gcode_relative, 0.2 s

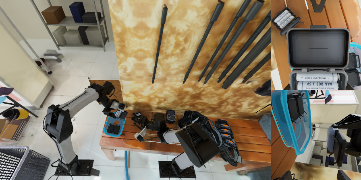R 256 -48 111, 33 91 -25, 9 23 97, 63. L 302 72 135, -17 -45 -88, -94 33 1, 62. Camera -77 -63 846, 64 1 -77, 1 -100 0

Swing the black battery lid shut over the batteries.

T1 G91 G1 X-0.4 Y0.4 Z0.0 A0.0 B0.0 C0.0 S62.6
T2 G91 G1 X-0.8 Y-0.4 Z-0.7 A-0.1 B-0.2 C0.0 S56.5
